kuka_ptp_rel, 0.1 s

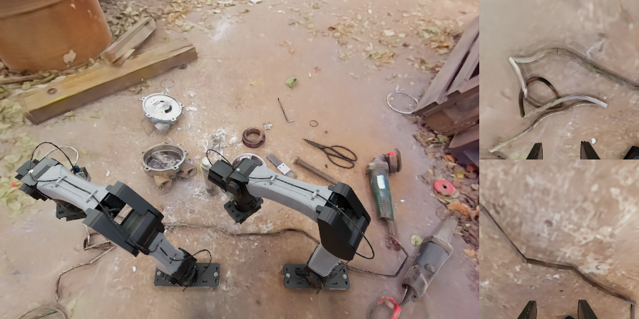R joints 55 94 72 -70 0 15, 161 28 117, -2 -4 -100, 64 -77 1, 34. L joints 64 97 85 -74 1 48, 143 486 157, 5 5 -100, 28 -96 -3, 30. Camera -149 48 908, 55 0 -84, 1 -100 1

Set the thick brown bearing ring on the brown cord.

R: PTP_REL {A1 -2.28, A2 -0.69, A3 -0.39, A4 -0.15, A5 -0.06, A6 0.56}
R: GRIP(38.8)
L: PTP_REL {A1 -1.56, A2 -2.80, A3 -1.24, A4 -0.56, A5 0.04, A6 0.06}
L: GRIP(29.9)
